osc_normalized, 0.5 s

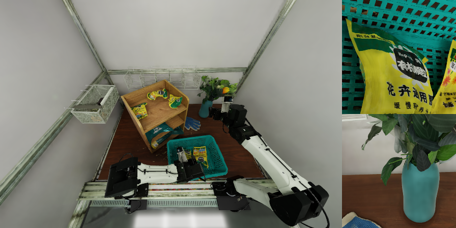R 405 -245 310, 94 5 -34, 2 -100 -9, 89. L 160 -44 74, 65 -22 -73, 12 -92 38, 87. Camera -40 57 789, 65 0 -76, -1 -100 -1

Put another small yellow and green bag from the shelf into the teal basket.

[0.000, 0.000, 0.000, 0.000, 0.000, 0.000, -1.00, 0.035, 0.291, 0.591, 0.206, -0.192, -0.204, -0.99]
